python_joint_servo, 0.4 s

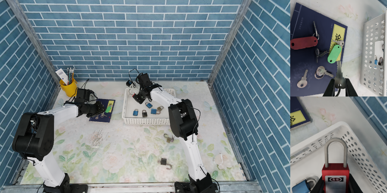R joints 26 132 110 -29 -7 -28, 526 -20 88, 49 38 -78, 78 -59 20, 38. L joints -8 104 63 -13 19 -28, 428 188 77, 50 -39 -77, 9 -86 50, 18. Camera -130 -51 868, 64 -2 -77, -1 -100 1
right.servo_j([0.456, 2.312, 1.915, -0.504, -0.118, -0.494])
right.gripper.move(0.038)
left.servo_j([-0.143, 1.820, 1.093, -0.233, 0.330, -0.482])
left.gripper.move(0.018)

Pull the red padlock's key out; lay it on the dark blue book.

right.servo_j([0.449, 2.397, 1.833, -0.347, -0.118, -0.537])
right.gripper.move(0.000)
left.servo_j([-0.159, 1.960, 1.162, -0.189, 0.261, -0.489])
left.gripper.move(0.037)
